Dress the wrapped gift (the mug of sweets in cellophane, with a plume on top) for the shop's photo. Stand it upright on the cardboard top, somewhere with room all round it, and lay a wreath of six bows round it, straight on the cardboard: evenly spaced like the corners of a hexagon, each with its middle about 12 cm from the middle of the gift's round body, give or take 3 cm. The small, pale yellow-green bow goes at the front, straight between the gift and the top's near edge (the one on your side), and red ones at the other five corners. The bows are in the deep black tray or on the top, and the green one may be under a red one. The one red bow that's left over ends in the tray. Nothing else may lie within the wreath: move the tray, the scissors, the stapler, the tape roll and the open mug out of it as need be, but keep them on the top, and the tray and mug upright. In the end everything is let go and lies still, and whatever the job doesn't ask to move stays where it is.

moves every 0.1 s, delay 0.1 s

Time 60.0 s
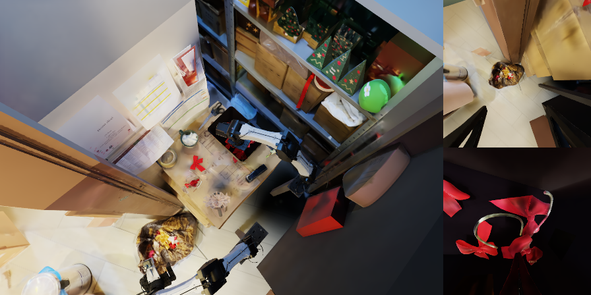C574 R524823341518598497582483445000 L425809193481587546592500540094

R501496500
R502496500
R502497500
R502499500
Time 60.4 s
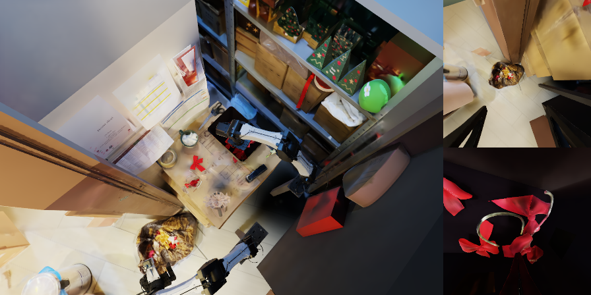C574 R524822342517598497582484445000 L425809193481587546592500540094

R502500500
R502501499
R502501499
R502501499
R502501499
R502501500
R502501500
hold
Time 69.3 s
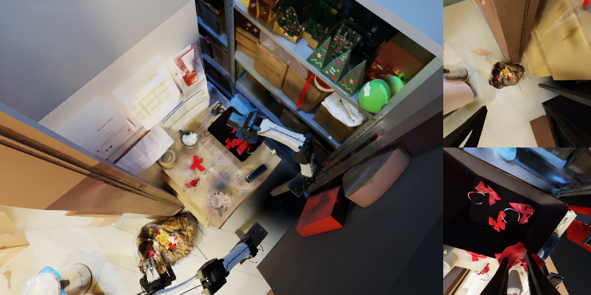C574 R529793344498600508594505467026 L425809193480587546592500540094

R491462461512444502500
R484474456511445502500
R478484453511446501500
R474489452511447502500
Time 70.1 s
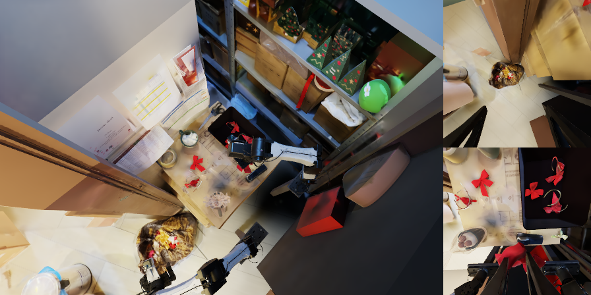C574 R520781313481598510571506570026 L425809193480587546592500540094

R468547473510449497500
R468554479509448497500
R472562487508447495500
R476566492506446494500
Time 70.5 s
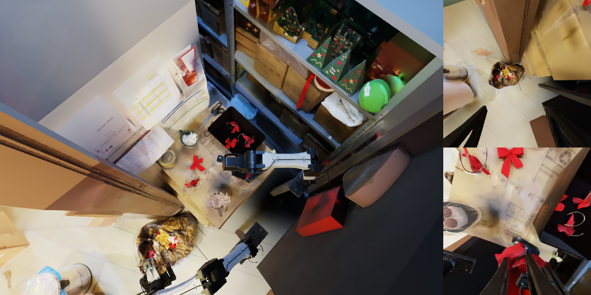C574 R515795305484598508529497596026 L425809193480587546592500540094

R480565497504447493500
R484564501502447492500
R486557502501458495500
R489552503500469497500
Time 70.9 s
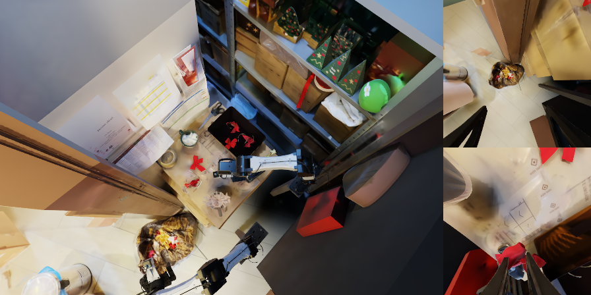C574 R514815304492600506479493597026 L425809193480587546592500540094

R490538501499481500500
R488528499498489501500
R488518499498494502500
R491513499498497501500
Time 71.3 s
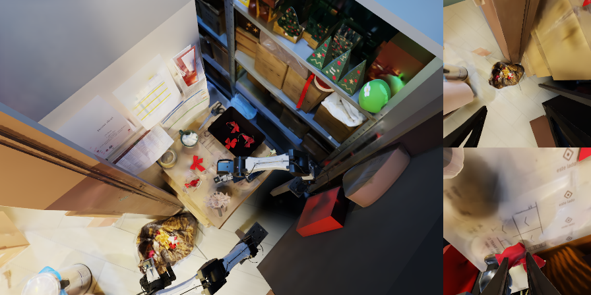C574 R513825305494600505460493591026 L425809193480587546592500540094

R494512499498498500514
R496512499498499500508
R497512499498500499527
R498511499498500499521
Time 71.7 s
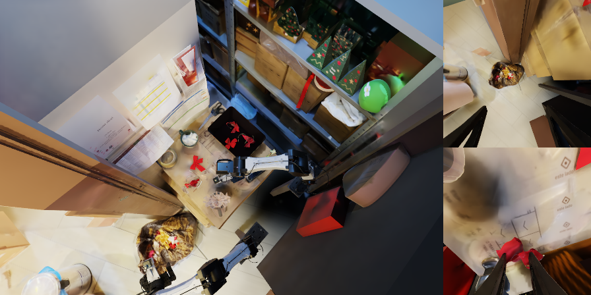C574 R512826305492600504458493591039 L425809193480587546592500540094

R498509499499500499513
R498505499
R499502499
hold
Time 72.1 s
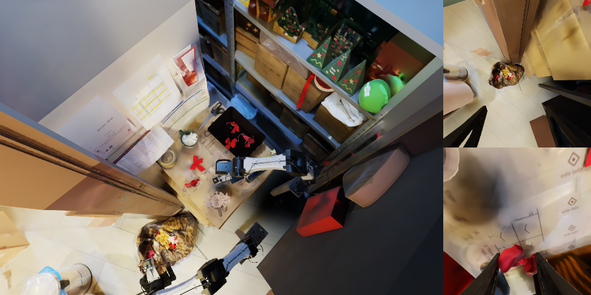C574 R511828305493600503458494591054 L425809193480587546592500540094

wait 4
R500489500
R500477500
R499457500
R498441500500502501500
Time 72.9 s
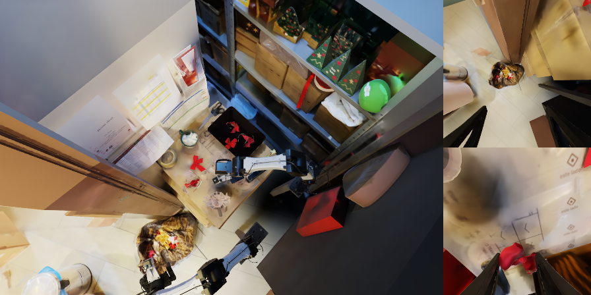C574 R511826305493600503458495591054 L425809193480587546592500540094

R504428509499511500516
R512421517498520499516
R527436539498531496510
R539455557498537493500
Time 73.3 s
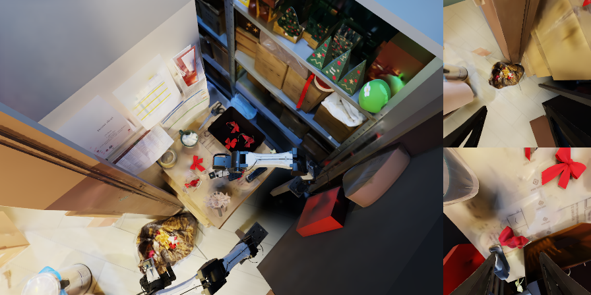C574 R507806308489599503467494594068 L425809193480587546592500540094

R550482569499541489500
R551493571500543489500
R548503568502545488500
R547513564504546486500
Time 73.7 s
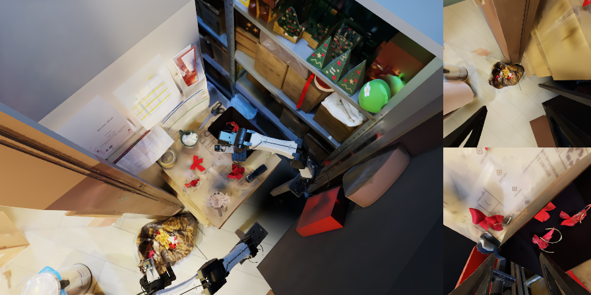C574 R520802331500600502509498600068 L425809193480587546592500540094

R540525550504544483500
R533535538504541481500
R522531520504532484500
R514521509504524488500
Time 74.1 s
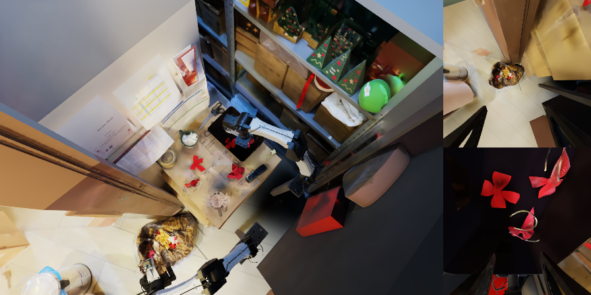C574 R530811348516599500549492587068 L425809193480587546592500540094

R509506503505515493500
R508499502504509495500
R507496502503505496500
R507496502503503496500
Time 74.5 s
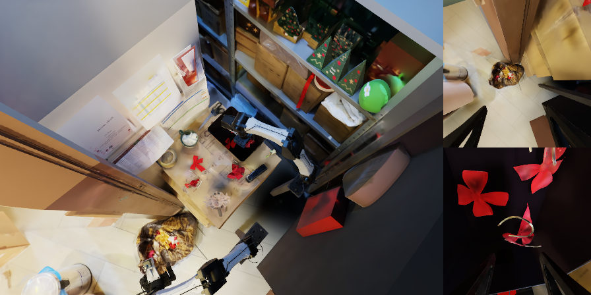C574 R532815349522598499561487578068 L425809193480587546592500540094

R507496501502502496500
R506496502502501497500
R505497501502501497500
R503497501
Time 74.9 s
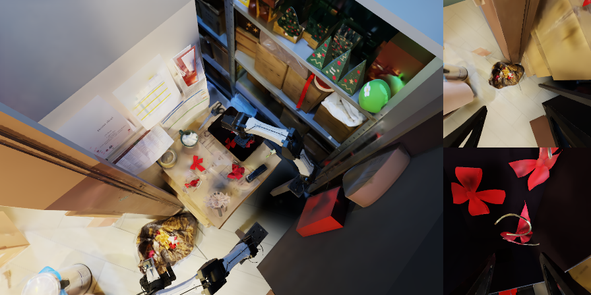C574 R533815349524597500562485577068 L425809193480587546592500540094

R501498501
hold
hold
hold
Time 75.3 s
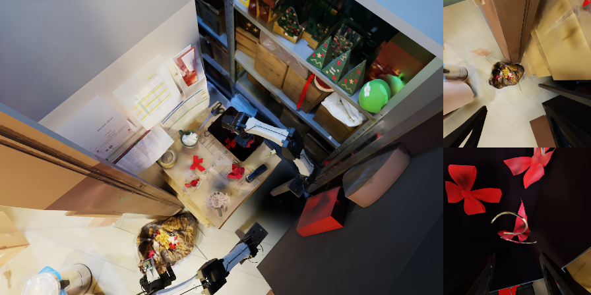C574 R534814349525597501562483576068 L425809193480587546592500540094

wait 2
R500503499
R501505500500500502500
R503522500500500503500
R505539500500501505500
R504544502501501507500
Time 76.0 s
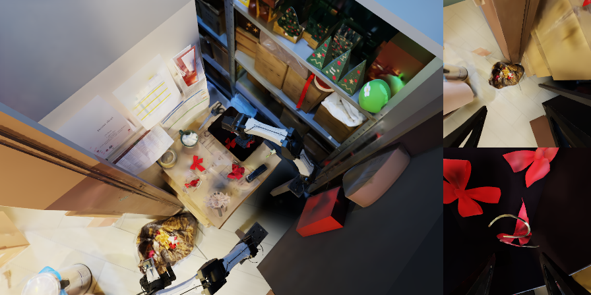C574 R535819348528596500562482577068 L425809193480587546592500540094

R497538505503501511500
R490522508504501514500
R489511509504501513500
R489500508503501512494
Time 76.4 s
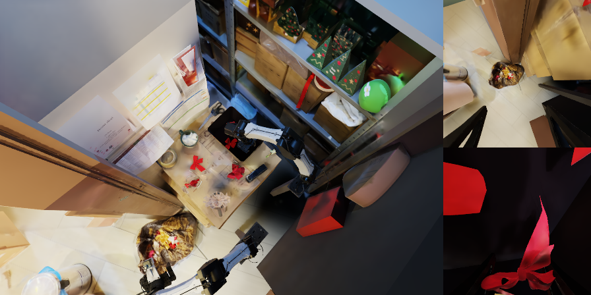C574 R539833347528596499562483576068 L425809193480587546592500540094

R490499507502501510494
R490499507502501509488
R491498508502501508488
R492498508503501507488
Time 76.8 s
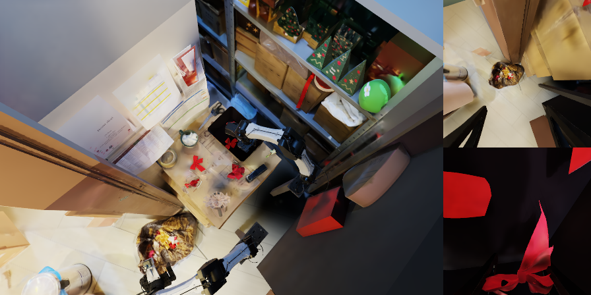C574 R538834347524597499563485576059 L425809193480587546592500540094

R495497507502500506488
R496497505502500505488
R497497504501500503488
R499497501500500501488
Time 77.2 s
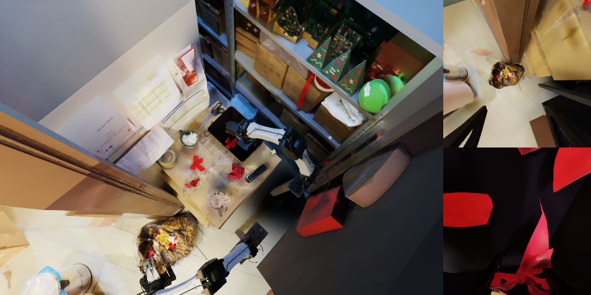C574 R536834349519598501565486575049 L425809193480587546592500540094

R501497498499499500488
R502497497499499499494
R502497497499499499494
R502498497499500499494
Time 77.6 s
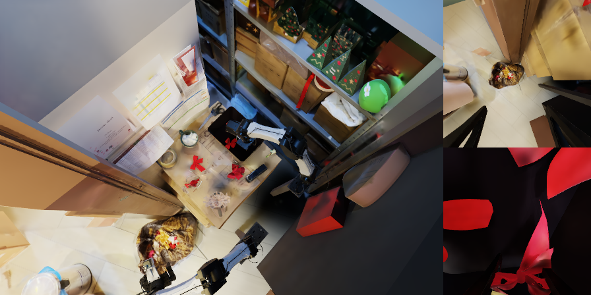C574 R536834350518598502564487575049 L425809193480587546592500540094

R502499497499500499504
R502499497
R501499498
hold
